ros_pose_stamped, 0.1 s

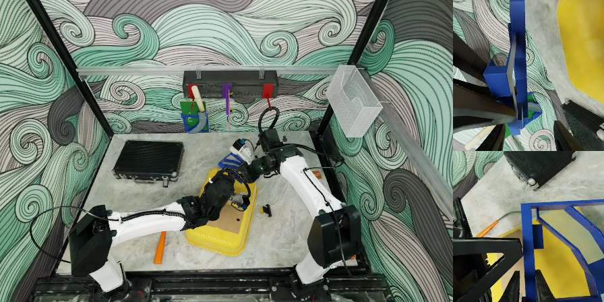R 331 -91 225, 14 73 -67, 77 -51 -39, 14. L 329 -47 219, 91 -22 -35, -22 45 -87, 49. Camera -126 -55 908, 64 0 -77, -1 -100 0
right_pose: {position: {x: 0.3311, y: -0.0912, z: 0.2254}, orientation: {x: -0.837, y: -0.367, z: -0.231, w: 0.333}}
right_gripper: {position: 0.0137}
left_pose: {position: {x: 0.3287, y: -0.0471, z: 0.2194}, orientation: {x: -0.374, y: 0.730, z: -0.371, w: 0.435}}
left_gripper: {position: 0.0488}

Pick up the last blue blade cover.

right_pose: {position: {x: 0.3283, y: -0.0897, z: 0.2245}, orientation: {x: -0.836, y: -0.371, z: -0.228, w: 0.334}}
right_gripper: {position: 0.0000}
left_pose: {position: {x: 0.3196, y: -0.0419, z: 0.2360}, orientation: {x: -0.377, y: 0.722, z: -0.389, w: 0.430}}
left_gripper: {position: 0.0496}
